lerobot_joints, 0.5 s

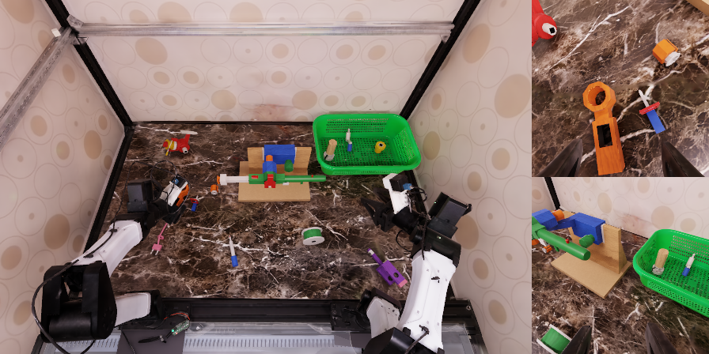R joints -26 53 44 -34 -58 -39, 273 -305 235, 77 53 -36, 56 -83 -2, 43. L joints 3 76 35 -8 15 36, 341 282 80, 66 -22 -72, -53 -81 -24, 64. Camera -89 -15 912, 53 0 -85, 0 -100 0
{"right_j1.pos": -26.2, "right_j2.pos": 52.9, "right_j3.pos": 43.6, "right_j4.pos": -34.4, "right_j5.pos": -58.5, "right_j6.pos": -38.5, "right_grip.pos": 48, "left_j1.pos": 3.0, "left_j2.pos": 76.1, "left_j3.pos": 34.9, "left_j4.pos": -7.7, "left_j5.pos": 15.1, "left_j6.pos": 36.4, "left_grip.pos": 71}

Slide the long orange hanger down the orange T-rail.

{"right_j1.pos": -26.2, "right_j2.pos": 52.9, "right_j3.pos": 43.6, "right_j4.pos": -34.4, "right_j5.pos": -58.5, "right_j6.pos": -38.5, "right_grip.pos": 48, "left_j1.pos": 7.2, "left_j2.pos": 82.9, "left_j3.pos": 43.6, "left_j4.pos": -19.6, "left_j5.pos": 11.3, "left_j6.pos": 27.3, "left_grip.pos": 71}
